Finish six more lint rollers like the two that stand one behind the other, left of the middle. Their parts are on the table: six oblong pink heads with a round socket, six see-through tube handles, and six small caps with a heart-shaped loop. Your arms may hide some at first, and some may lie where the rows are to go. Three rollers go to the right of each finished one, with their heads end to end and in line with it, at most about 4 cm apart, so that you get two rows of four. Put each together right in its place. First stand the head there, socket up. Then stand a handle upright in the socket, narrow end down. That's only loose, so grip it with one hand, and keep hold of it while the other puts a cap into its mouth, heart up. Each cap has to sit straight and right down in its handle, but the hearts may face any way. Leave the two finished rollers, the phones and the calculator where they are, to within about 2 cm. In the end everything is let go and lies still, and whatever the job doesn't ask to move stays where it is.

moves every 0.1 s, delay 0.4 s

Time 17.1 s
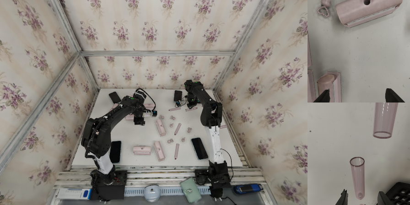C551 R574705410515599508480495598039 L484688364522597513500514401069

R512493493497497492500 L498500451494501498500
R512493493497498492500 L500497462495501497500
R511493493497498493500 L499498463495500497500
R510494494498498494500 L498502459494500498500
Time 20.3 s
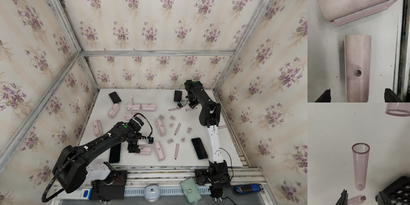C551 R579706410526597505475501597039 L479698322524597499498499400067

R507516500 L504514501501500501500
R508523502 L507523501
R508522507504500500500 L509528504
R505515512506500500500 L510527508503499499500
R503510513506499500500 L510523510504499499500
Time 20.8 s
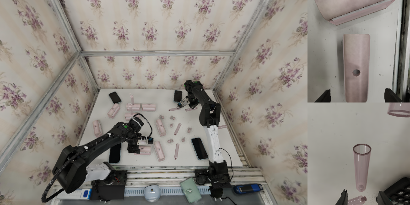C551 R579707410526597504475503597039 L479698321524597498497498400067

R501502513506498500496 L510517511505499498500
R500501510505498500500 L509514511504499499500
R500500507503498500490 L506509510504499499495
R500499506503499500492 L504505509503499500495
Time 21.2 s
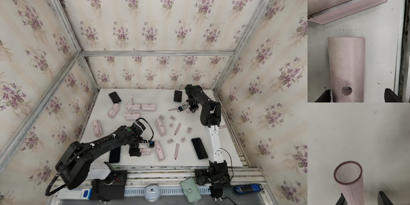C551 R582716408526596501477505597039 L480707319523597495497496400067

R501499505 L503503507503499500490
R500499505 L502502506503499501490
R500498504 L501502506502500501493
R500499503 L500503506
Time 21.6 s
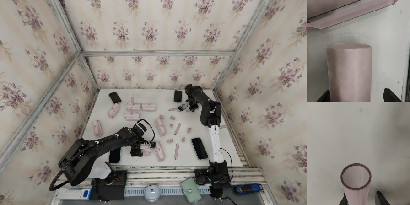C551 R582716410526597504477503597031 L482710320524597497497498400064

R501499502 L500502505
L500501505
L500499504
R500499500500500499495 L500499503501500500495
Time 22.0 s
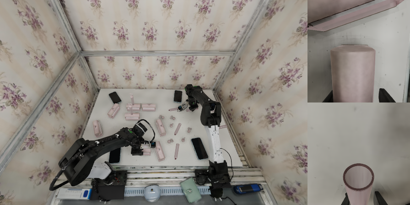C551 R582717410526597505476501597028 L483710321525597498497498400053

R500499499499500499495 L500499502501500500495
R500499499499500499490 L500499501501500500490
R500498499500500499490 L501499501500500500490
R500498500500500499490 L500499501500500499490
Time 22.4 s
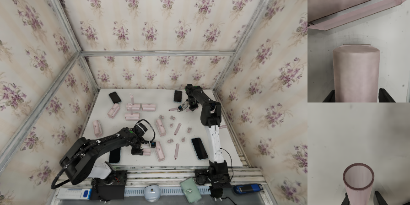C551 R582717411526596506476500597027 L483711321524597499497499400052

R500499500500500499491 L501499501500500499495
R500499500500500500495 L501499500500500499495
R500499500500500500495 L501499500500501499495
R500499500500500500495 L501499500500500499505
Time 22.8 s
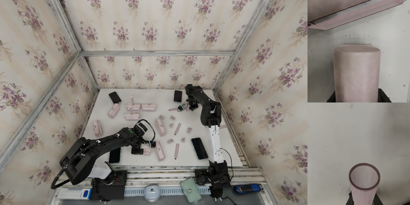C551 R582717411526596506476501597020 L483711322523597499498500400046

R499499500500500500505
hold
L500499501
R500481500 L500481501
